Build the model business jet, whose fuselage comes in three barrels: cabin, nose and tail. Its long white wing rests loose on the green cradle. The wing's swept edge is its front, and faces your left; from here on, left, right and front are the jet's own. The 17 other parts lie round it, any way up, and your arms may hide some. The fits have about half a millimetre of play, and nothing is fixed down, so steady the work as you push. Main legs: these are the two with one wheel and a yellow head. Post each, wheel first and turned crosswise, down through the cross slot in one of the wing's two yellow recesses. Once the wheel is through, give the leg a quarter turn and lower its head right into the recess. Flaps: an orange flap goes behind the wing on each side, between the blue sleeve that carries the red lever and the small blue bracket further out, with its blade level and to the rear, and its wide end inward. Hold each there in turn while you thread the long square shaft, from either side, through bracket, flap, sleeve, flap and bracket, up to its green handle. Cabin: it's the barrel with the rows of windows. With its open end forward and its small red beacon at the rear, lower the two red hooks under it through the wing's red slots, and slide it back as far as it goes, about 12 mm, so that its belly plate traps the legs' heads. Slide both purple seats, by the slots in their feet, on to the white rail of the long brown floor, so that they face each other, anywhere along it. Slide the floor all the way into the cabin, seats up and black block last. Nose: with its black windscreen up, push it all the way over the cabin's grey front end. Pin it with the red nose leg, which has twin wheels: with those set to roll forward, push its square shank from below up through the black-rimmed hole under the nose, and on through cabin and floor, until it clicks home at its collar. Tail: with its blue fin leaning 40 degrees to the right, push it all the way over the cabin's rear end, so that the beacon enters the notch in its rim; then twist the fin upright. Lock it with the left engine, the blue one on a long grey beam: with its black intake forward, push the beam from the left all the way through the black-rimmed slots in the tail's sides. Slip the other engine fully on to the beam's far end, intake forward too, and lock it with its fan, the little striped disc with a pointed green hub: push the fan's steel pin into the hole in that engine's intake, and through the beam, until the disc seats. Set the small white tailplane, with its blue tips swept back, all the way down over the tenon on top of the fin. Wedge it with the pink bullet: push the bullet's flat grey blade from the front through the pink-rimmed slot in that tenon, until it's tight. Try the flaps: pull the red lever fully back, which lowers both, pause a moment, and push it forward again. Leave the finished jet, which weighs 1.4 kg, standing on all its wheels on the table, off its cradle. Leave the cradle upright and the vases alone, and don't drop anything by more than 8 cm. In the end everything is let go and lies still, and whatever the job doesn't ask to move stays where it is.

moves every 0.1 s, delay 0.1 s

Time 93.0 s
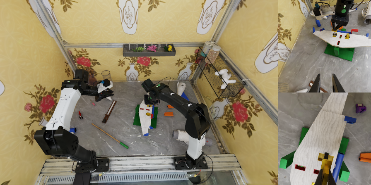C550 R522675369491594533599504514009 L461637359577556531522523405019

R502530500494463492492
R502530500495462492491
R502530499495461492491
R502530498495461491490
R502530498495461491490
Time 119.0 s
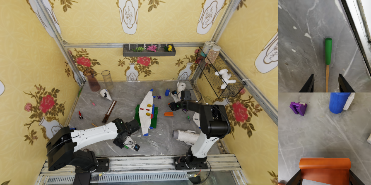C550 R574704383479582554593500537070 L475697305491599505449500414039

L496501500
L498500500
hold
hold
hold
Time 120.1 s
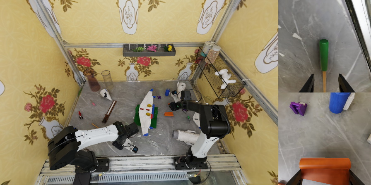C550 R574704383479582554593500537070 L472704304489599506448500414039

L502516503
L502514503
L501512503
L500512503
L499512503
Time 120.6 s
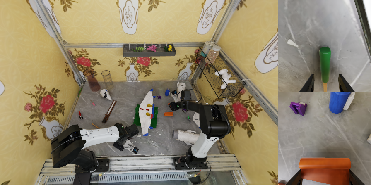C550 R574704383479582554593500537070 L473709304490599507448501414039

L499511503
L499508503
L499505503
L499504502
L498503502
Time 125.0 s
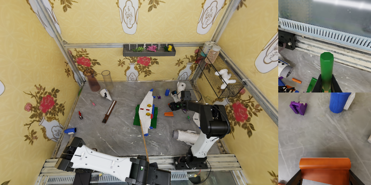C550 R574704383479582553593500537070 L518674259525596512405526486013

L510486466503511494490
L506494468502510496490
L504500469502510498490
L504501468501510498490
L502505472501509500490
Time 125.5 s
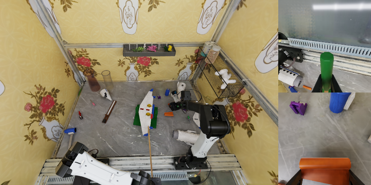C550 R574704383479582553593500537070 L519675247525596509403525500013

L499508476501508502490
L497512479501507504490
L494514480501507506490
L488516482502507509490
L484516486503506510490
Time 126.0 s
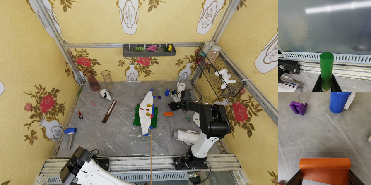C550 R574704383479582553593500537070 L516683240517598509402516509013

L484513489503505510490
L485509492503504509490
L489505498502503506490
L494501502501503504490
L496498505501503502490
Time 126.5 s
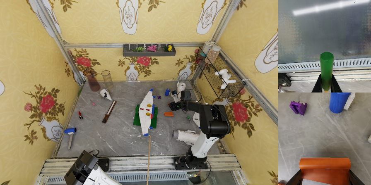C550 R574704383479582553593500537070 L512689238506599512401504513013

L496499506501503502490
L496500508502501502490
L496501510502501503490
L496501510502501503490
L496500507
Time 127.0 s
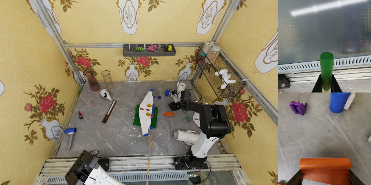C550 R574704383479582553593500537070 L511689240504599512401502515013

L496500505
L496499502
L496499502
L496499501
L496499501
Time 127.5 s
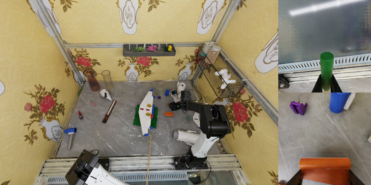C550 R574704383479582553593500537070 L511690241503599512401501515013

L497499501
L498499501
hold
hold
hold
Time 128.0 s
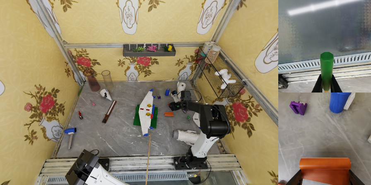C550 R574704383479582553593500537070 L510690242501599513401499515013

hold
R492493489499493499500
R484486477498486498500
R482484474498484498500
R477476469499480498500
R474473467500478498500
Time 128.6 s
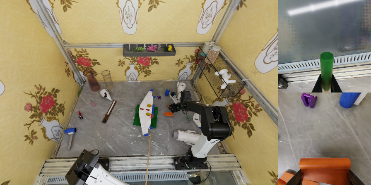C550 R571702377474584549588500547070 L510690242501599513401499515013

R476479468499480498500
R475481464498479498500
R474483461498477497500
R478486465498480498500
R477486463498479498500
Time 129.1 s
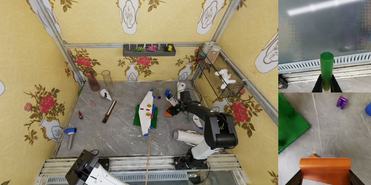C550 R563695366466585540574498567070 L510690242501599513401499515013

R476486461498478498500
R479489465498480498500
R477489462498479498500
R476490460497477498500
R479492464497481498500
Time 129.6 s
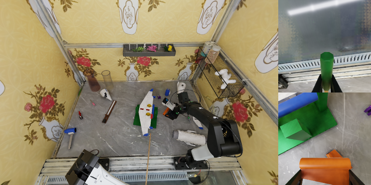C550 R555692355460587530557498582070 L510690242501599513401499515013

R478492461497479498500
R478493459497478498500
R482494464498481499500
R482495464498481499500
R484496466498483499500
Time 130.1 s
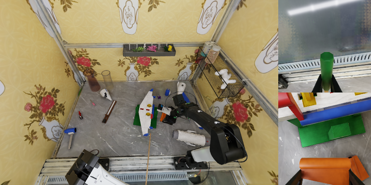C550 R548691343457588518536498593070 L510690242501599513401499515013

R483496467497483499500
R487496472498486500500
R488496480498490500500
R487496485499493500500
R486495488499495501500
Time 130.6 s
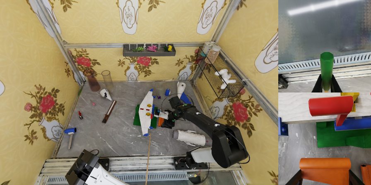C550 R542691336456589509521500598070 L510690242501599513401499515013

R488495491499496501500
R490495494
R490495495
R489495496499499500500
R490495498
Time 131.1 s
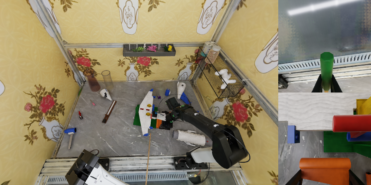C550 R538691333456589507516501599070 L510690242501599513401499515013

R493495500
R496494502
R497493503
R497493503
R498493503
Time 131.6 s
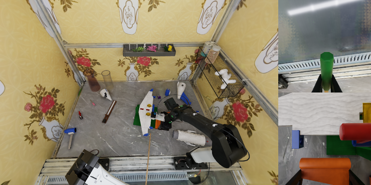C550 R537691333455589506516502599070 L510690242501599513401499515013

R499495501
R501498500
R501500498
R501500498
hold
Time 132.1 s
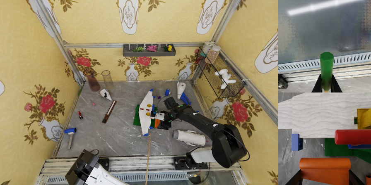C550 R536690333456589507517501599070 L510690242501599513401499515013

hold
hold
hold
R498499501499503501500
R496499501498506501500
R495499502497510501500
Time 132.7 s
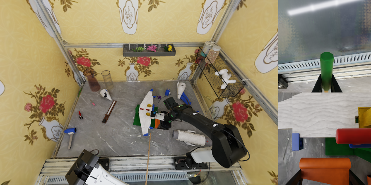C550 R536690333456590506518502598070 L510690242501599513401499515013

R494499503497512501500
R496498504498509501500
R497498505500506501500
R498498505501503501500
R498498505
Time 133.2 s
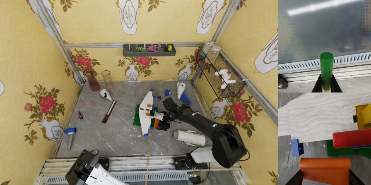C550 R535690332457590506527506596070 L510690242501599513401499515013

R498498505
R498498505
R498498504
R499498503
R499499502
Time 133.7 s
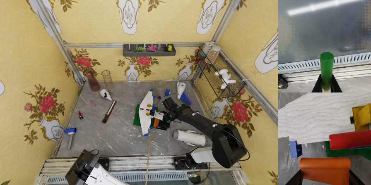C550 R535690333456590508528506596070 L510690242501599513401499515013

hold
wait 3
R499500500
R498500500
R497500501
R496500501
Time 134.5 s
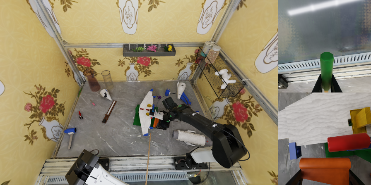C550 R534689334456589508528505596070 L510690242502599513401499515013

R496501501500500499500
R496502501
R497503499
R499504499
R500504498
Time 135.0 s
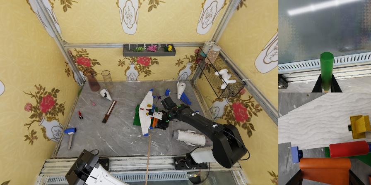C550 R533688334456589509527503596070 L510690242502599513401499515013

R500504498
R500504497
R500504497
R499504498499499500500
R499504499499498500500
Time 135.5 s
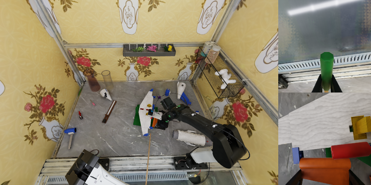C550 R532688334456589509527503596070 L510690242502599513401499515013

R498504499499497500500
R497504499499496499500
R496504500499494499500
R495505500499494499500
R497506498498495499500
R498505498498496500500
R497504498499496500500
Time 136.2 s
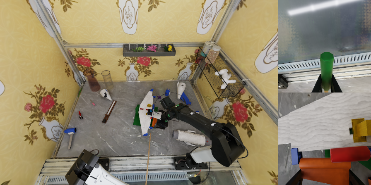C550 R532689334457590508525503597070 L510690242502599513401500515013

R497504498499496501500
R497504498499497501500
R497503498499497501500
R497501498
R497500499
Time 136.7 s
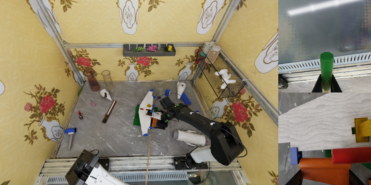C550 R532690334458590507523503597070 L510690242502599513401500515013

R497500499
R497499499
hold
R502500498
R503501498
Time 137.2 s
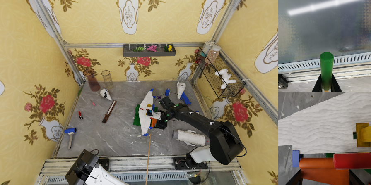C550 R530689334455589506520503598070 L510690242502599513401500515013

R503501498
R502501498
R503501498
R500501499
R498501500499499499500
R495500501
R494500502499497499500
R495501501
R498502500
hold
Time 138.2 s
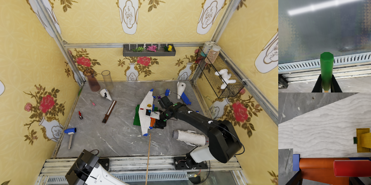C550 R529689334455589505519504598070 L510690242502599513401500515013

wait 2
L500500505
L500500510
L500501509
L499502512501500500490
L499504512
L498504513
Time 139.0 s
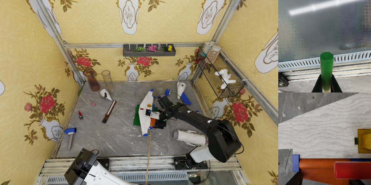C550 R529689334456589505518504598070 L510689244503599513401501516013

L499503513501501500490
L500503513
L500503513
L500503511
L499503508
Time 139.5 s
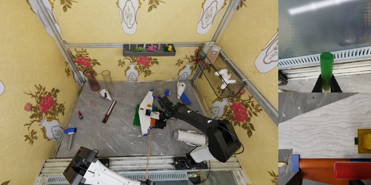C550 R529689334456589505518504598070 L510689247503599513401501517013

L499503505
L499503504
L498504504
L498504504
L499503504
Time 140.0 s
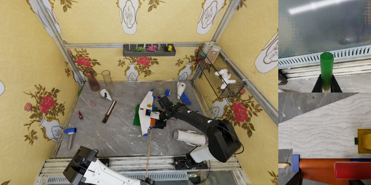C550 R529689334456589505518504598070 L510689248503599513402501517013

L500501502
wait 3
L500501499
L500501498501501500490
L499501499
hold
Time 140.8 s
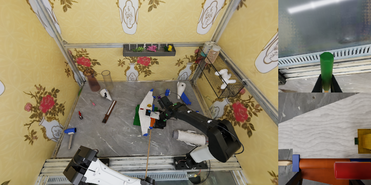C550 R529689334456589505518504598070 L510689249503599514401501517013

L499501498
L499501498
L499501499
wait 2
L500501503
L501501507
L502501509
L502501510
L503500512
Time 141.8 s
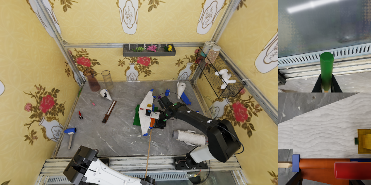C550 R529689334456589505518504598070 L510690250503599514402500518013

L503499512
L503498511
L503498511
L502498508
L502498508
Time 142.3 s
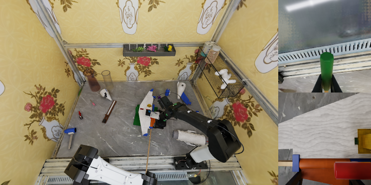C550 R529689334456590505518504598070 L511690254502599515402499518013

L503498509
L504497511
L504498512
L503498508
L502498506
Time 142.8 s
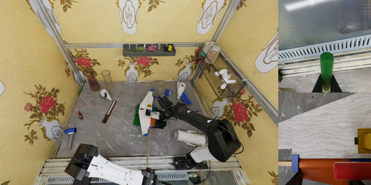C550 R529690334456590505518504598070 L511690256502599515402500518013

L502498505
L502498505
L502498504
L502498504
L502499504
L502500503
L501500503
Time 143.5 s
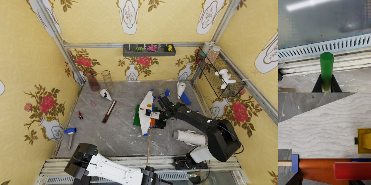C550 R529690334456590505518504598070 L511690257503599514402500518013

L501501502
hold
hold
hold
R499499500500500501518
R499499500500500501518
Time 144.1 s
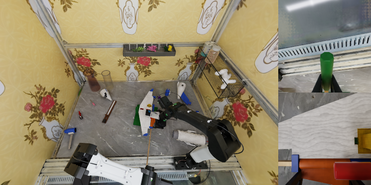C550 R529690334456590504518504598076 L511690258502599514402500518013

R500499501500500500511
R501499502
R508490503
R514480503501502499500
R518470503
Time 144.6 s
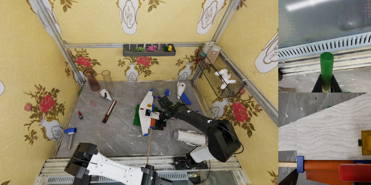C550 R529688334455589503517506598087 L512690258503599514402500518013

R520465502502501498500
R512457505501500495500
R504451508500499493500
R496450517501500489460
R494459522500501484460
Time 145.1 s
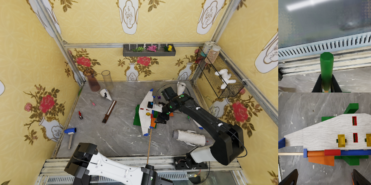C550 R528664340453588510518498598070 L512690258503599514402500518013

R491490523499502480460
R492513526499504479460
R495527524499505479461
R500529521500505483480
R503526517502505488500
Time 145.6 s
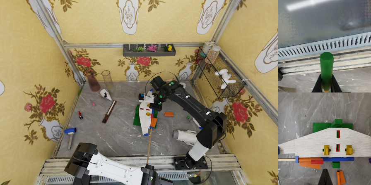C550 R520662349468594510515494599000 L512690258503599514402501518013

R505525514503504491500
R502527514503504492500
R501533513502503492500
R500536513502503492500
R501534512502503492500
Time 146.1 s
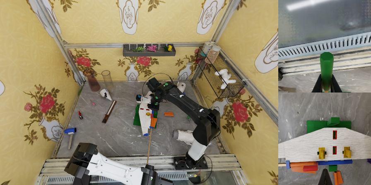C550 R519668351473595513516491598000 L512690258503599514402501518013

R501530512502503493500
R501527512502503494500
R502528511501503494500
R503529510501503494500
R503530509501502494500
